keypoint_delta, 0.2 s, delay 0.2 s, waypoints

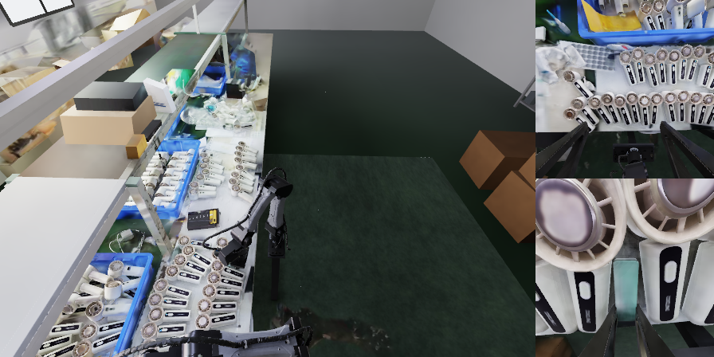R -135 1102 591, -15 99 3, 16 -1 99, 24. L -250 825 132, -45 89 3, 4 -1 100, 93. Camera 1137, 0 68 73, 100 0 0

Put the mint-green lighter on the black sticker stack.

R470422540500499503497500491
